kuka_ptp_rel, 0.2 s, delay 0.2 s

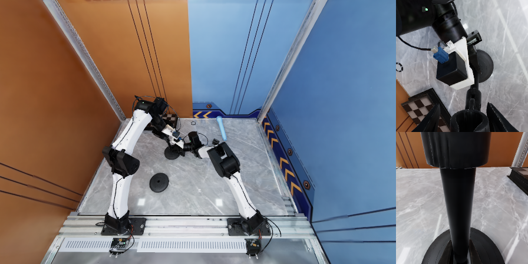R joints 32 142 89 31 -55 -18, 421 119 51, 2 97 -23, 100 -2 -1, 15. L joints -21 133 147 -94 11 101, 425 117 193, 10 -23 -97, -84 49 -21, 57. Camera -56 -62 796, 64 0 -77, 0 -100 0

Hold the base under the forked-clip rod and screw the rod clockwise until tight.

R: PTP_REL {A1 -0.07, A2 0.07, A3 0.11, A4 -0.09, A5 -0.07, A6 -0.13}
R: GRIP(0.0)
L: PTP_REL {A1 -0.02, A2 -0.17, A3 -0.32, A4 0.16, A5 0.00, A6 -0.01}
L: GRIP(57.4)
